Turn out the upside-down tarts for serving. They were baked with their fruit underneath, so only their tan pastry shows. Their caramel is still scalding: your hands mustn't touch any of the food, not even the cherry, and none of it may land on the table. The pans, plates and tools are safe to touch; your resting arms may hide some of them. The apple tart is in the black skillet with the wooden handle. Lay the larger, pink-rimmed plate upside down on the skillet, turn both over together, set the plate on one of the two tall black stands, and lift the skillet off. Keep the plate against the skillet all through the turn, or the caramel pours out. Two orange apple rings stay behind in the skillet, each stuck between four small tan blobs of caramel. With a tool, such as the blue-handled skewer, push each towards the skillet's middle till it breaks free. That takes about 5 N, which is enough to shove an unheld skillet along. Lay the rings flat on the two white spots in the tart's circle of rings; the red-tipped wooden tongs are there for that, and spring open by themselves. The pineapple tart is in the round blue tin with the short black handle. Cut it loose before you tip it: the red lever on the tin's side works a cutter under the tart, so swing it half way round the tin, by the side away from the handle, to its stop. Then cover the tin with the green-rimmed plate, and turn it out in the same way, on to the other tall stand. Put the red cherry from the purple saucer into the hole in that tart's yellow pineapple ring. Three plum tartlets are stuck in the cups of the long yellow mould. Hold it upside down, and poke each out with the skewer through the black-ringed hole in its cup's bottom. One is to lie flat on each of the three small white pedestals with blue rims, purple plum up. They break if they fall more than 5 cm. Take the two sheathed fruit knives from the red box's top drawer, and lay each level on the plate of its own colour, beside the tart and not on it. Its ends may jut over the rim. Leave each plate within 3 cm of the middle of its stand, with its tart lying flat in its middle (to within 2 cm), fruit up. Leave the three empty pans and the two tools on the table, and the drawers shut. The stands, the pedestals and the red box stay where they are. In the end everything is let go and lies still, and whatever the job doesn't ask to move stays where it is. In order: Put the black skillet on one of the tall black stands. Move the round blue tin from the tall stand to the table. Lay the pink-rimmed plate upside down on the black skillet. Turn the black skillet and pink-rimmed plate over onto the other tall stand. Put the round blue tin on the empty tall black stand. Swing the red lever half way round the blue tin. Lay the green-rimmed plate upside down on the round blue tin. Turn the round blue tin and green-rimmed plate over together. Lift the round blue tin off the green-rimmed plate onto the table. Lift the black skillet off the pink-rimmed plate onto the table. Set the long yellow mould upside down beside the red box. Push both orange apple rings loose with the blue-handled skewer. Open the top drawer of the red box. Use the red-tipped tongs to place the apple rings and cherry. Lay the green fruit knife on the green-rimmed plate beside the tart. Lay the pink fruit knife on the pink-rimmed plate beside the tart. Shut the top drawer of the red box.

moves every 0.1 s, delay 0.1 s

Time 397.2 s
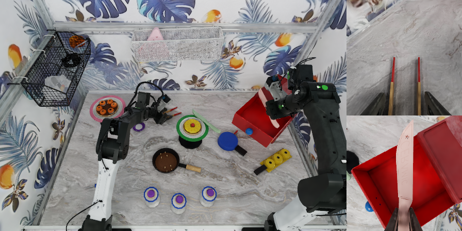C551 R595649373496587549596491525015 L498715425572556542550501413057

R484488502518485494490
R482487501519483493490
R482486504521482492490
R482487506522482492490
R481489507522481492490
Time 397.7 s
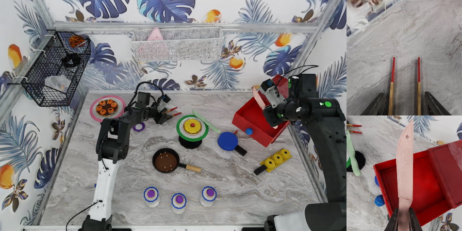C551 R588646368490577563588477541015 L498715425572556542550501413057

R481488507522481492490
R480486507522481493490 L498492499
R480486506523481493490 L496486498
R479486505523481493490 L494477497
R478487504523481492490 L493467496
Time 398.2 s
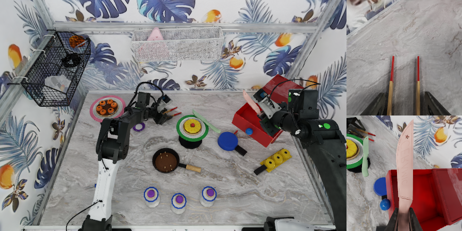C551 R582644365481564574575461553015 L498716424572557541550500413057

R478486505522481492490 L494454491500500498500
R478487504522481493490 L495447487498500496500
R484489507518486495490 L495459487497500496500
R486490506516488496490 L497467479492499493500
R485490505516488496490 L500475471486498491500
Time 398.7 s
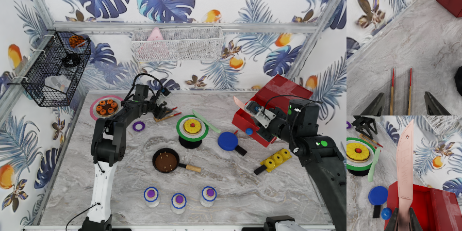C551 R575642363469550580559444558015 L498700422573554541549501413057

R485492503516488496490 L502476465482498490500
R484492501516487495490 L505469464482498488500
R483491501517486495490 L509465462482498486500
R484492502516487496490 L509469464483498487500
R484493501516486496490 L510471463482498487500
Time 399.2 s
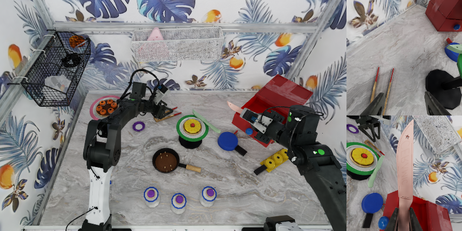C551 R570641361457539582545431557015 L499688410579552534550479416057

R483494500517486495490 L513472461481498486500
R484493500516487495490 L513475462482498487500
R483493499517487495490 L513473462482498487500
R483493499517486495490 L513470463482498486500
R484495499516487496490 L511472467484498487500
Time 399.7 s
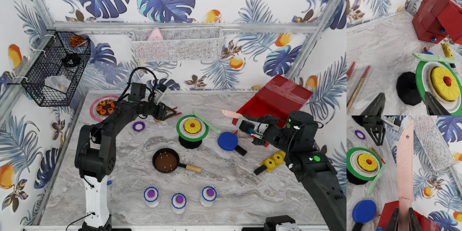C551 R564641359446530579531420552015 L503678397584547526548455425057

R484495499516486496490 L512471466484498486505
R483495498517486496490 L513471465483498486505
R485495497516487496490 L512475468485499487500
R484496496516487496490 L513473467484499486500
R483496495517486495490 L513472466484498485500
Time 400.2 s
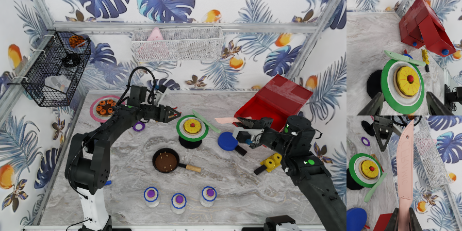C551 R559641358436523574520413544015 L508669386589539521543437435061

R484497496516487496490 L511476469485498487500
R484499496516486495490 L512474468485498487500
R483499496517486495490 L512472467484498486500
R485500497515487496490 L510477470486498487500
R484503497515487495490 L511475469485498486500
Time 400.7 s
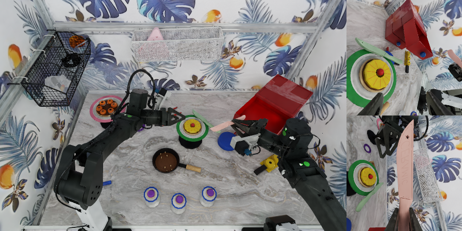C551 R554640355426515565508405531015 L512661373594530517534420450061

R484505496515486495490 L511474468484498486500
R486506497513488495490 L509478472486498488500
R485508497513488495490 L510476471485497487500
R484508496514487495490 L511476469484497486500
R487509498512489496490 L509481474486496488500
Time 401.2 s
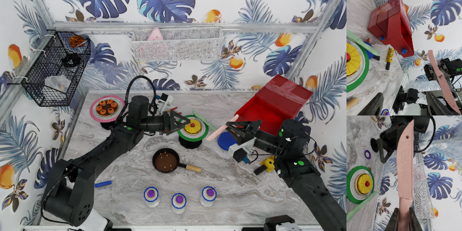C551 R548641352417510555498401516015 L517653361597519514523408467061

R492507500508493497490 L508480476486496487500
R496505502505496499490 L506480480487494488500
R498505503503498500490 L506483480487494489500
R498505504 L504485486491495491500
R499507505 L503488490492495491500
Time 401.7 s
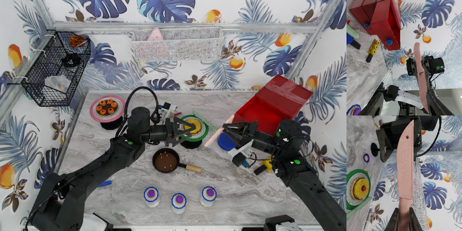C551 R546641351413508549495400507015 L521647349599509512511402484061

R499508505 L502492493493495492500
R499508505 L502495492493495493500
R499509505 L501493493494496494500
R500508505 L500492494496496494500
R500508505 L500493494496496495500
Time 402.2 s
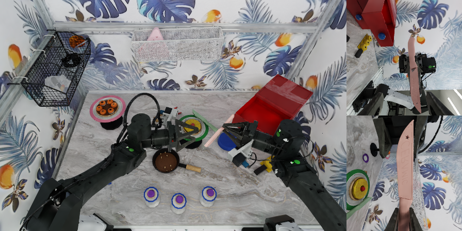C551 R546641351413507548495400506015 L523644344599503513504400493061

R500508505 L500495494496496495500
R500509505 L500496494496496495500
R500509506 L499497497497496496500
R500507505 L498498500498496497500
R500505504 L497498502499496498500
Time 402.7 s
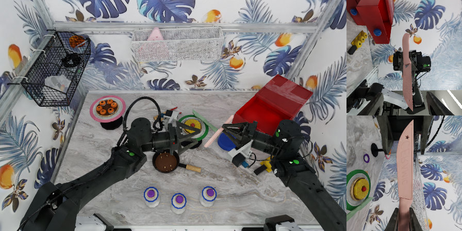C551 R545642351413508548495400507015 L524642342599501514501400498062

R500504504 L497499502500497498500
R500504504 L497500501500497498500
R500504504 L497500501500497498500
R500504504 L497500501
R500504504 L497500501
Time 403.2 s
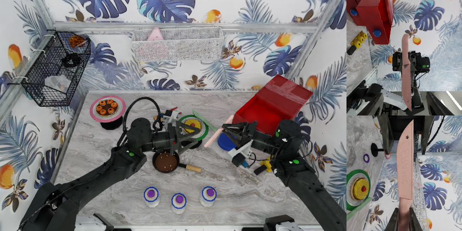C551 R545642351413508548495400506015 L524642342599500515500400498062

R500504504 L497500501
R500504503 L497500501
R500503502 L498500501
R501502501
hold
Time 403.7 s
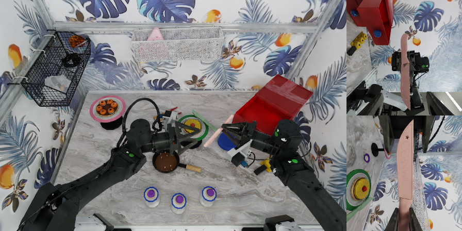C551 R545643352413508548495400507015 L523642342599500516500400499062

hold
hold
hold
hold
hold
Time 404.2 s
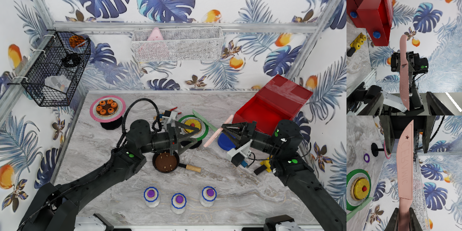C551 R545643352413508548495400507015 L523642342598499518499400498062

hold
L509501499501503500500
L519502499501506500500
L518503500501506500500
L520502504500506501500
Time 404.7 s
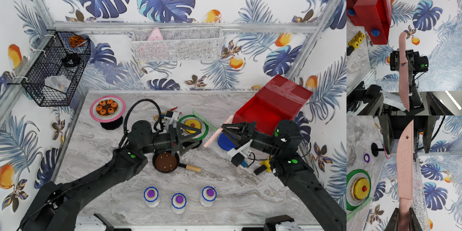C551 R545643352413508548495400507015 L526643341599499515499400498062

L518497504501505500500
L520494503502505499500
L515497501502505500500
L513499502501504500500
L512499503501504500500
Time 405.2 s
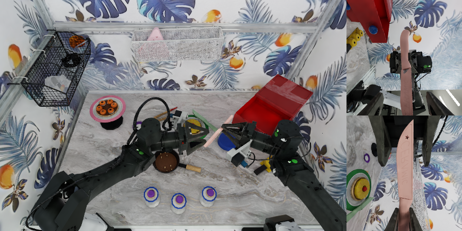C551 R545643352413508548495400507015 L532643342599499511499400498062

L513498503501504500500
L512499503501504500500
L512498502501504500500
L512498502501504500500
L511498502501504500500
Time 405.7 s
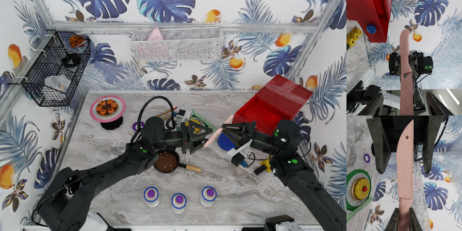C551 R545643352413508548495400507015 L535643342600499509499400498062

L508499502
L506500502
L505500502
L505500502
L505500502
L505500502
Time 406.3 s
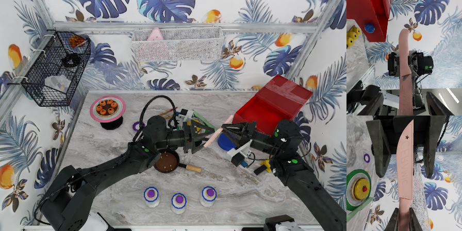C551 R545643352413508548495400507015 L536643342600498508499400498062

L504500501
L502499500
hold
hold
hold
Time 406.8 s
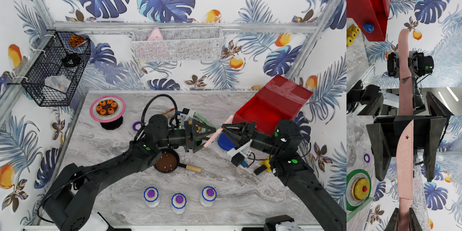C551 R545643352413508548495400507015 L537643343600498506499400498062

hold
hold
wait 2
L500502500
L500502500500499501460
L500501500499499501460
